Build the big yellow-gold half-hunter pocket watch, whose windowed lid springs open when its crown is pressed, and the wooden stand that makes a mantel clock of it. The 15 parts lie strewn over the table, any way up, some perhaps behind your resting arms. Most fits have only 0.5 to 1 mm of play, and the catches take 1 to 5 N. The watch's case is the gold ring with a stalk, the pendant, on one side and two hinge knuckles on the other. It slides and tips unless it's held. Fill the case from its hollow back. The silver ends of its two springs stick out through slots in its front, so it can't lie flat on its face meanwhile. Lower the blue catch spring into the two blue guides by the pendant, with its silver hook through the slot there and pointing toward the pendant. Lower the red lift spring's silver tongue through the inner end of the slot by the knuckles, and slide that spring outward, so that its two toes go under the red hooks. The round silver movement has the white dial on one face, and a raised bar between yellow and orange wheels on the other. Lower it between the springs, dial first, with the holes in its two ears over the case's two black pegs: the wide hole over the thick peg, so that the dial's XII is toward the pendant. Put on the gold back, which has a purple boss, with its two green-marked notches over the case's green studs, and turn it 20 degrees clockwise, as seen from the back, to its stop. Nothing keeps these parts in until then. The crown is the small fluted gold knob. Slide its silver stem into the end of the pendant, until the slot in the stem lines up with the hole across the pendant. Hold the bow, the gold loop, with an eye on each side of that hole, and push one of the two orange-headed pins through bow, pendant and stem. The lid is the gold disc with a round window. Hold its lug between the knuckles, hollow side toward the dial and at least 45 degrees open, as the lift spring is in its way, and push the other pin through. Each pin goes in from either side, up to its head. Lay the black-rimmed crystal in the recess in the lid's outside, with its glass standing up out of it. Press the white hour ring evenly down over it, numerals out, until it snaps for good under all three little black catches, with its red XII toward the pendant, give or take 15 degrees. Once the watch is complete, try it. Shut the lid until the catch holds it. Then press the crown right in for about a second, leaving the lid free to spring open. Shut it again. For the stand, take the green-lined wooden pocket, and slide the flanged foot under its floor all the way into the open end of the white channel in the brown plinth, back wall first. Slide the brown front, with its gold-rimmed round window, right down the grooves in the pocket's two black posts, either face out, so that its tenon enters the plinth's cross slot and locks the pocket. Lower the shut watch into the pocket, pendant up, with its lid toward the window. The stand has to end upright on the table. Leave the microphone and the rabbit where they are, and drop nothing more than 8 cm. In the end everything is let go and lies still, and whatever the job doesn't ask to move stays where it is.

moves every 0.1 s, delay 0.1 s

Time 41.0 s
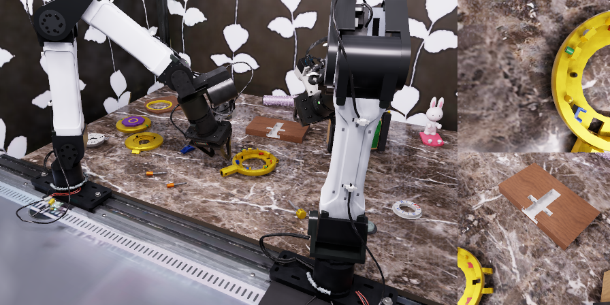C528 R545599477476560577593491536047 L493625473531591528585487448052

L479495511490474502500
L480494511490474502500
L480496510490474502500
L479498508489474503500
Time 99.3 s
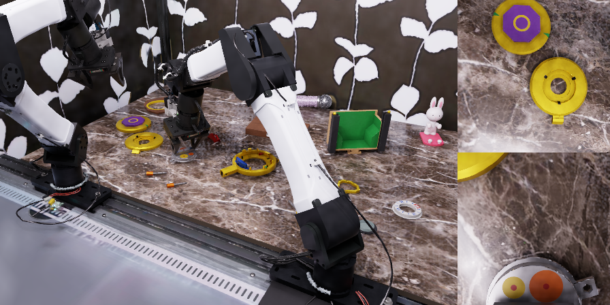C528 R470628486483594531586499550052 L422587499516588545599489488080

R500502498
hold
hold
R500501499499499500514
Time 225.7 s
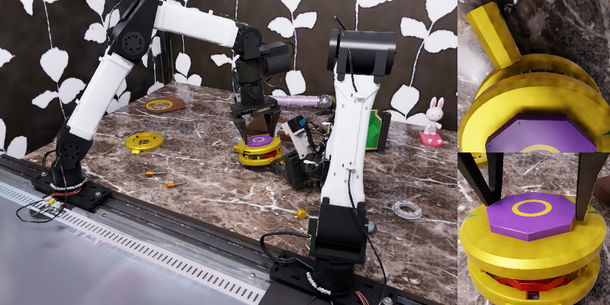C528 R529625466438530573576500565035 L518616477515598489594489532066

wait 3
L501501500
L501503500500500501490
L501506500
L501508500499500502490
L501508500
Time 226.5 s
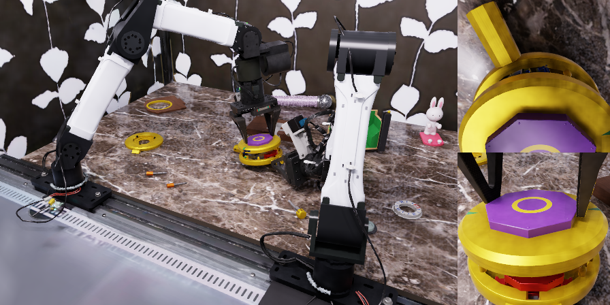C528 R529625466438530573576500565035 L518615477515598489594489532066

L501508500
L500510499
L499512499499500503490
L499513499499500503490
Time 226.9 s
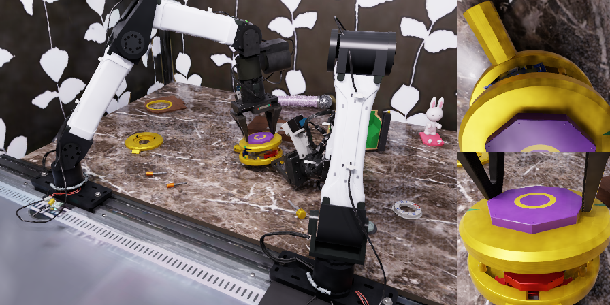C528 R529625466438530573576500565035 L518614477516598489594488532066

L499512499499500503490
L499512499499500503490
L499510499
L499506499
hold
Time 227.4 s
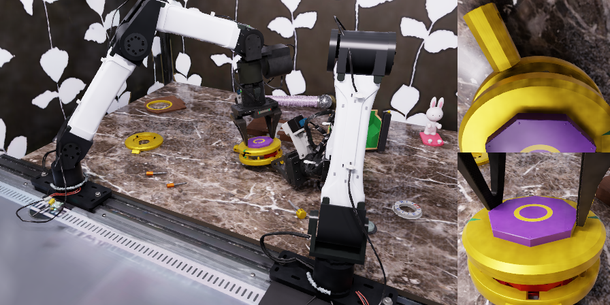C528 R529625466438530573576500565035 L518617477514598488594491532066

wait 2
L500501499
L500502499
L501504499500500501490
L501505499
L501506500
L501507500499500502490
L502507501
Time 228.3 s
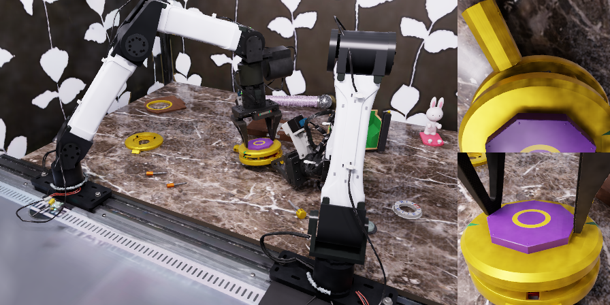C528 R529625466438530573576500565035 L518618476513598488595492532066

L502507501
L501506500
L502507500499500502490
L502507500
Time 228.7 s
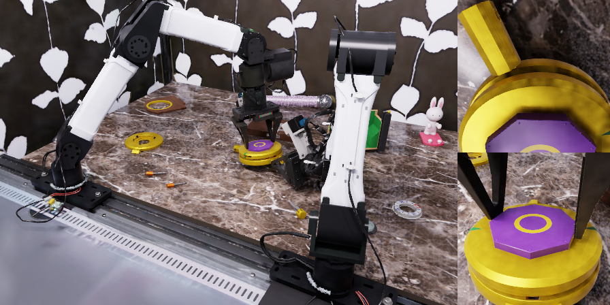C528 R529625466438530573576500565035 L518619476512599488595492532066

L501506500
L500504499
L500502499
L500502499
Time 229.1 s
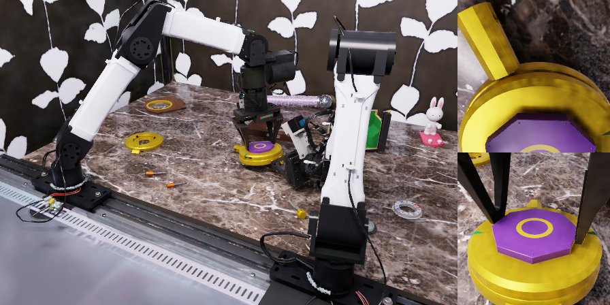C528 R529625466438530573576500565035 L519620477511599488595494532066

L500502499
L500502499
L500502499
L500502499
L500502499
L500502499
L500502499
L500502499
L500502500
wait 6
L500501500501504499490
L500501500501507499490
L500501500501510498490
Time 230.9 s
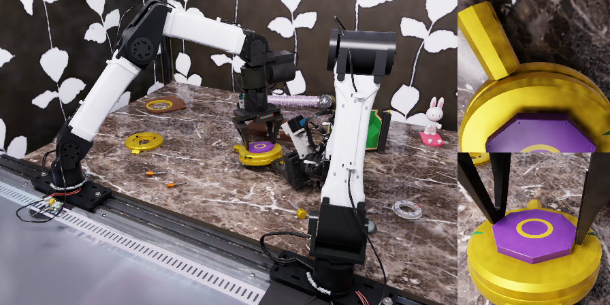C528 R529625466438530573576500565035 L519620476510599487595494532066

L499501500502513498490
L499501500502515498490
L498501500502516498490
L498501500502516498490
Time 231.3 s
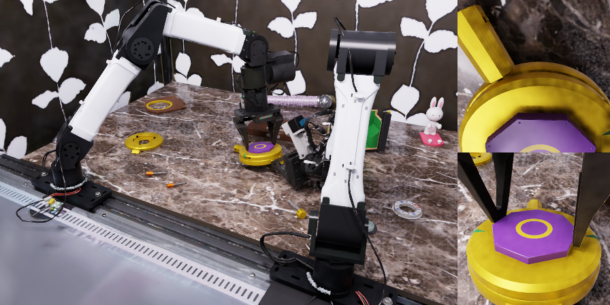C528 R529625466438530573576500565035 L519620476510599487597493524066

L499500500502516498490
L498500500502516498490
L499500500502516498490
L499500500503516498490
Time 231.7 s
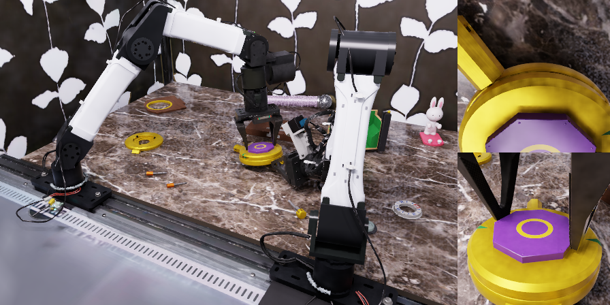C528 R529625465439530573576500564035 L519621477511599487599491512066

L499500500503516498490
L499500500503516498490
L499500500503517498490
L499500500502513498490
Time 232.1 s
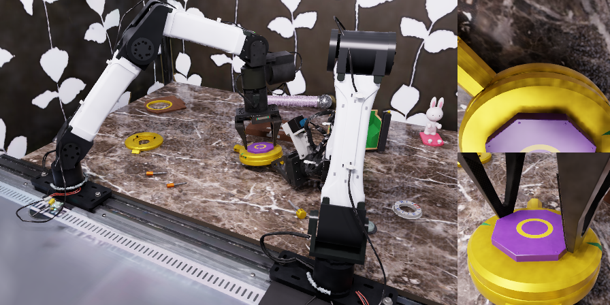C528 R529625465439531573577501564035 L519621477511599487599489501066

L499500500502510499490
L499499500501507499490
L498500500501506499490
L499500500501506499490
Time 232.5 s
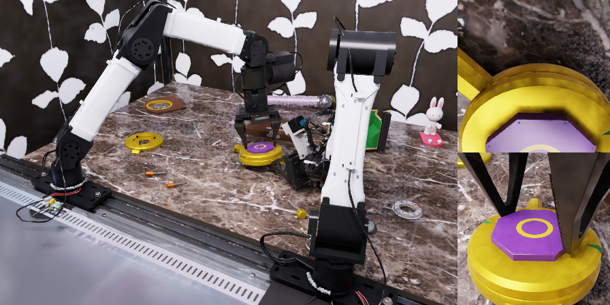C528 R529625465439531573577501564035 L519621477511599487599489496066

L499500501501503500490
L499500502500499500490
L499500502
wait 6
R500499500501500500516
R500499500501500500516
R500500500500500500513
R500508497495501501500 L501497501
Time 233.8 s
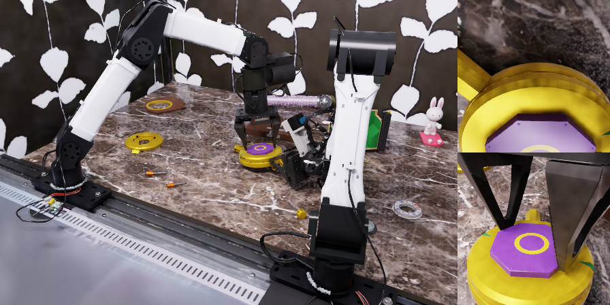C528 R529622467438527574576495565049 L519621476510598486599489495066

R500511495492502502500 L501497501
R500511496492502502500 L501497501
R500511496492502502500 L501497501
R500509497494502502500 L501497501
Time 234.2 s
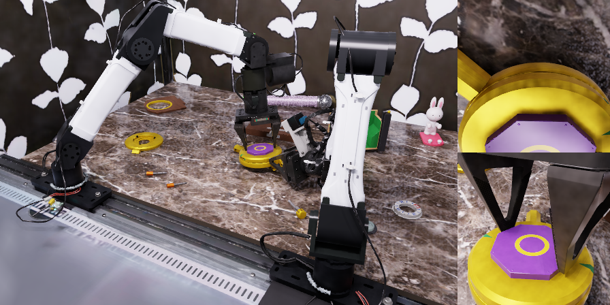C528 R529623466438527573575495566049 L519621476510598486599489495066

R500506498496502501500 L501497501
R501504499497502501500 L501497501
R500503498 L501497501
R500502498 L501497501
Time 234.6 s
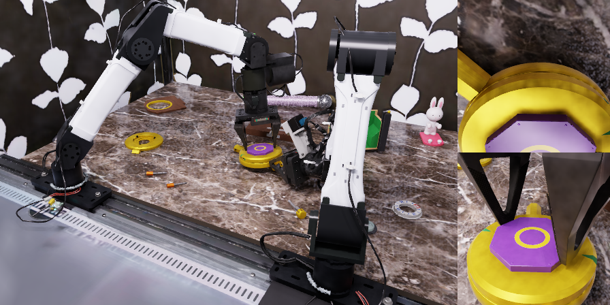C528 R529624466439529573576498565049 L519621476510598486599489495066

R499501499 L501497501
L501497501
L501497501
L501497501
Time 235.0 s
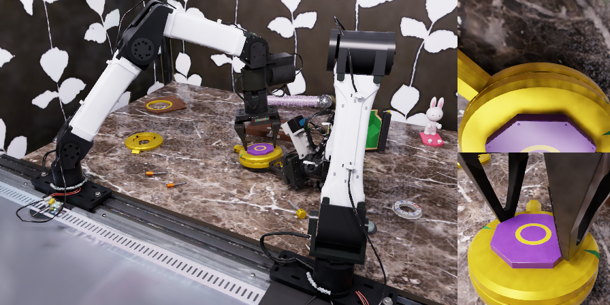C528 R529625466439530573577500564049 L519622476510598486599489496066

L501497501
L501497501
L501497501
L501497501
L502497501
L501498501
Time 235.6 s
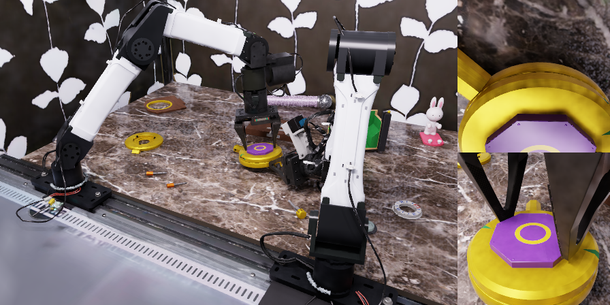C528 R529625466439530573577500564049 L518621476510599486599489496066

L501498501
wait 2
R502498499
R503497497501501499500
R506494494502502499500
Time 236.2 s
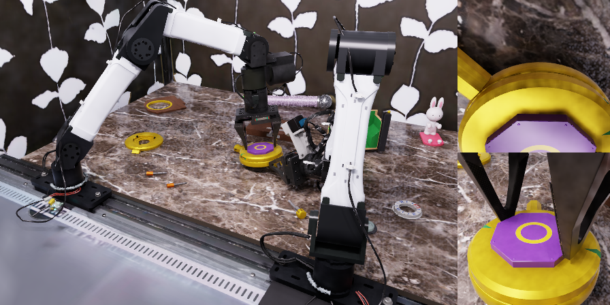C528 R529625465439530573577500564049 L519621476511598486599489496066

R510490492503503499500
R513485491504505499500
R516482490505506498500
R513487490500505502493 L499497500500500500490
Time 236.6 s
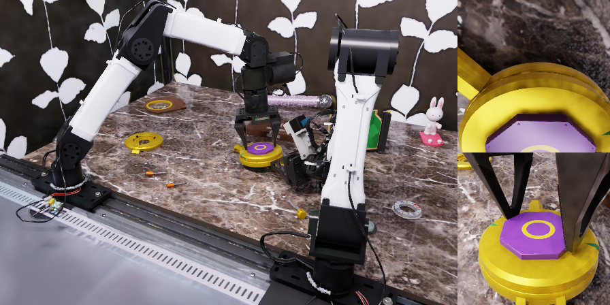C528 R530622462441529575578499562049 L519621476511598486599489496066

R510494492495505505493 L497495499500501501490
R507501492489505508500 L495493498499501502490
R504507488485504511500 L493491498499501503490
R504502490482505514500 L500485500501506497490
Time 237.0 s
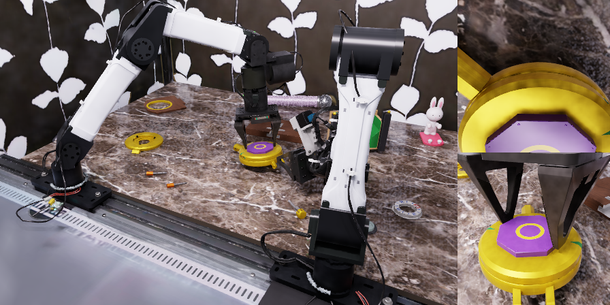C528 R532619460444529577581502558043 L518620476510599486599489496066

R504498492480506517500 L506481503503510492490
R502495494481505516500 L507481504504513490490
R502495496483504515500 L506480505504513488490
R503496498485503513500 L505479504504513487490
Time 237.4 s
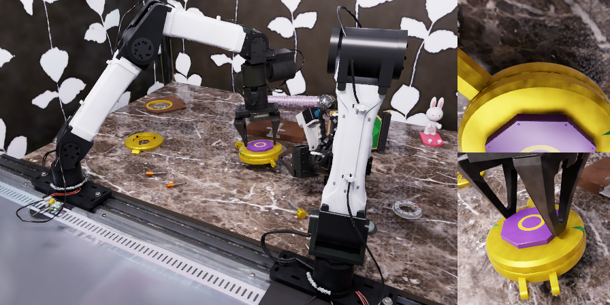C528 R533617458444533576583520553043 L519619477511598486598487488066

R503497498486503513500 L503479503504513486490
R503492498485504515500 L500479502504517485490
R503488498483504517500 L498480501504521483490
R503484499482505519500 L497481501505523482490
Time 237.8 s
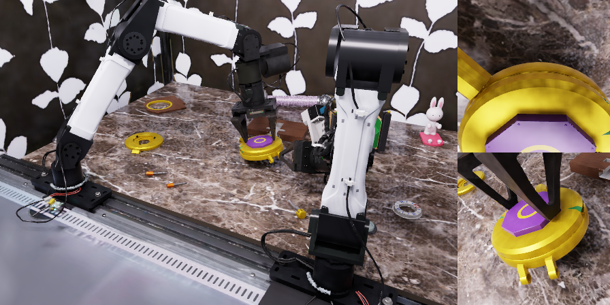C528 R533616457443537574582536545043 L518617478518598488595480475066

R503484498481505520500 L498480502506524480490
R501486496479505521500 L501479503508525479490
R501486495478505521500 L503479503509525478490
R501485496479505522500 L504479503510525478490
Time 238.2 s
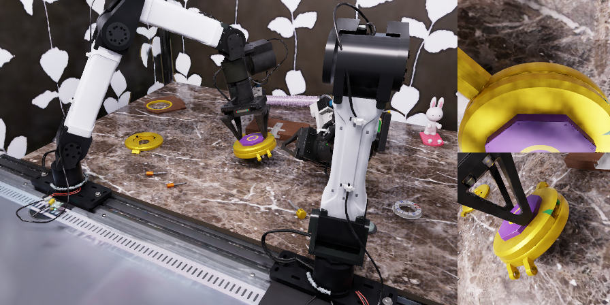C528 R534611457441539571577555533043 L513616480526596487585471456066

R502484496479505522500 L504479502510526477490
R502484495479505522500 L505479502510526477490
R501483495479505522500 L507478502511525477490
R500481495480505521500 L509477502512525476490
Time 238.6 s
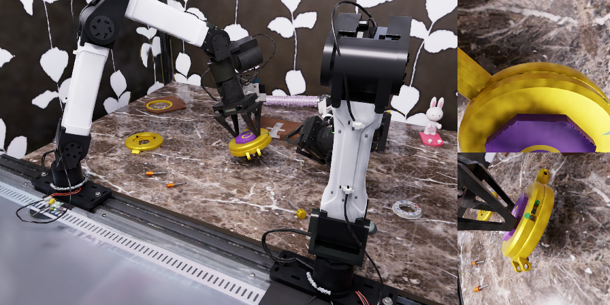C528 R535608457438541567567573516043 L510614481535593487569465437066

R500481495480505521500 L510477501513525476490
R501481496481505520500 L512477501513523476490
R501482496483504519500 L514477500513521477490
R501483496485504517500 L515477500512519478490
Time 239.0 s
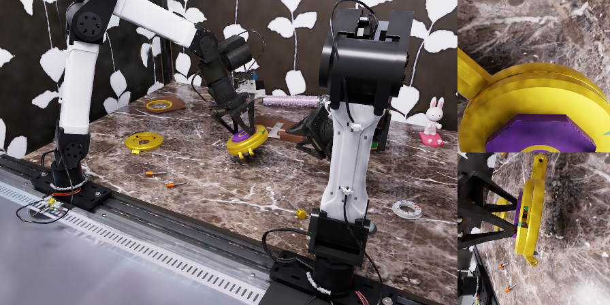C528 R535604456435542563554584498043 L508613482543589487551464422066

R500484496486503516500 L516476499511518479490
R501484496487503516500 L516476499511517479490
R501483497487503516500 L516475499511517479490
R501486498491502512500 L515476499509513481490
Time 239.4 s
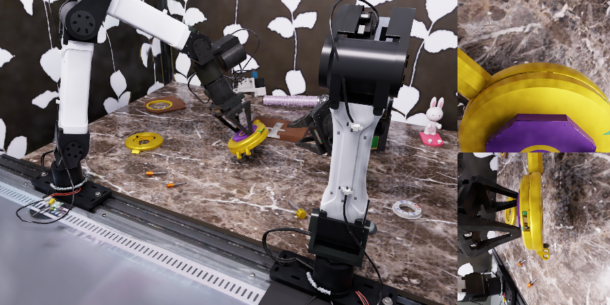C528 R535601455433542561542589485043 L509613482549586487536467413066

R500490498494501509500 L515477499507510484490
R501493499497500506500 L515478499505507485490
R501493500498500505500 L514478499503505486490
R502493500499500504500 L514479498502504487490
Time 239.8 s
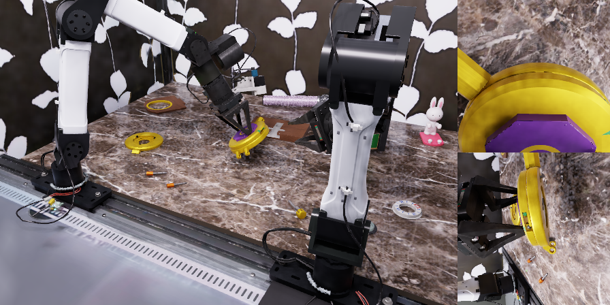C528 R535600455431542559536591478043 L509612482552584488528469409066

R502493501500500504500 L513479498502504488490
R502494501 L513480499502503489490
R501496501 L511485500502502491490
L509492501502501494490
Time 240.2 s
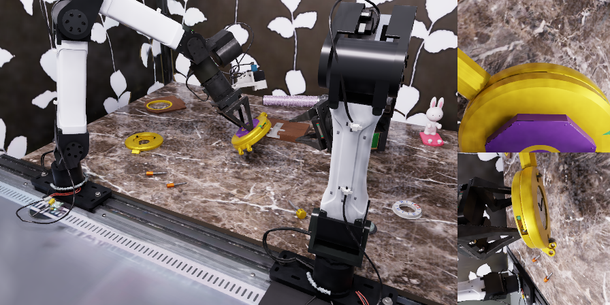C528 R535598455430540560534592478043 L511608481558581487524468408066

L505498501501501497490
L503501501
L501502500
L500502500
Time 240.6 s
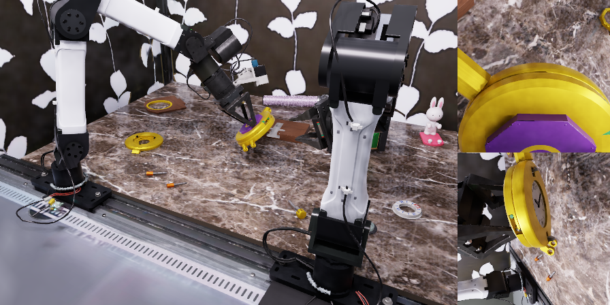C528 R535598455429539559533592478043 L512606481561578487521468408066

L500503500
L500503500
L500503500
L500503500
L500503500
L500503500
L499503500
L500502501
L499502500
L500502500
L500502500
L500502500
R501496500494501504500 L500500500504505497490
R501492499489503509500 L500498499508510493490
R501487498484505514500 L501496498512515489490
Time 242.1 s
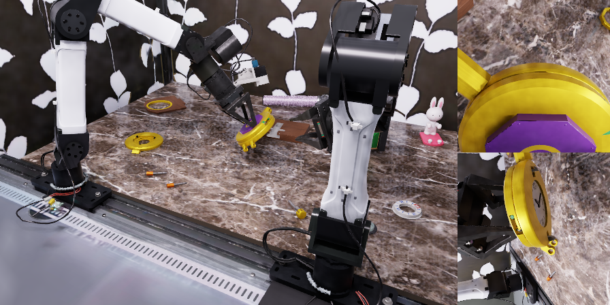C528 R536597455429539559532592476043 L513607481561578487519469407066

R500486496481505518500 L501491498515517486490
R498486494479505520500 L504483500517518483490
R498487494478505521500 L506476502519518481490
R497487493478505522500 L508470503520518479490
